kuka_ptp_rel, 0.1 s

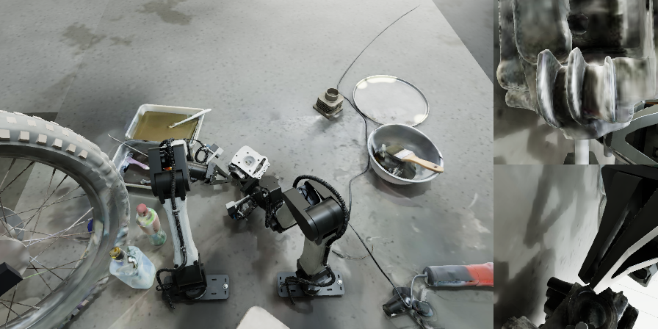R joints 26 100 21 57 -12 -105, 335 31 68, 72 59 -37, 16 37 92, 7. L joints 9 134 88 -77 65 50, 356 76 61, -9 -93 -36, -28 -32 90, 6. Camera -190 20 968, 56 -1 -83, -3 -100 -1

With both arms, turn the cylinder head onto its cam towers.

R: PTP_REL {A1 -0.14, A2 1.11, A3 -0.03, A4 0.85, A5 -0.34, A6 0.63}
R: GRIP(0.0)
L: PTP_REL {A1 0.00, A2 0.22, A3 -0.32, A4 0.94, A5 -0.34, A6 -1.14}
L: GRIP(0.0)
